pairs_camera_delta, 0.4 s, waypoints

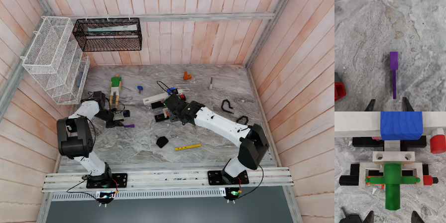R 50 2 919, -10 -7 99, 97 -25 8, 41. L -256 65 1018, 49 37 79, 7 88 -46, 28. Camera 966, -1 -49 -87

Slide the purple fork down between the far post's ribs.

R: position x=+0 y=+0 z=+0 rotation rx=+0.1 ry=+0.1 rz=+0.0 grip=+1 | L: position x=+15 y=+21 z=+14 rotation rx=-3.7 ry=+0.9 rz=-1.1 grip=-1
